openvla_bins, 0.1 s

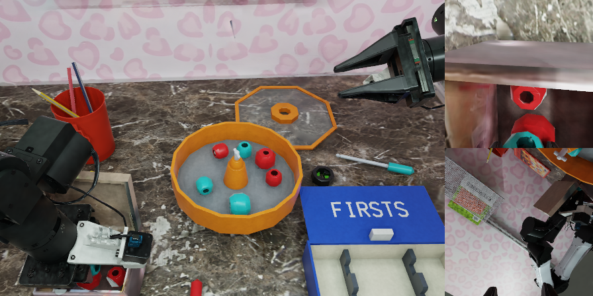R 166 -90 502, -96 19 18, 17 98 -14, 32. L -189 163 533, 13 57 81, -5 82 -57, 30. Camera 543, 0 -71 -70

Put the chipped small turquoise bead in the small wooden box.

128 128 128 128 128 128 85 126 126 122 126 127 128 114
